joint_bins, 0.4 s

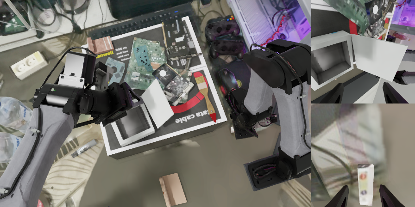R joints 9 139 26 21 10 106, 164 -305 21, -2 -17 -99, -99 12 0, 51. L joints -27 94 71 -50 37 -36, 269 68 354, -6 -63 -77, 10 -77 63, 63. Camera 81 56 1038, 25 -7 -97, -28 -96 0

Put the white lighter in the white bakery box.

128 129 128 130 128 126 33 144 120 104 134 111 94 162
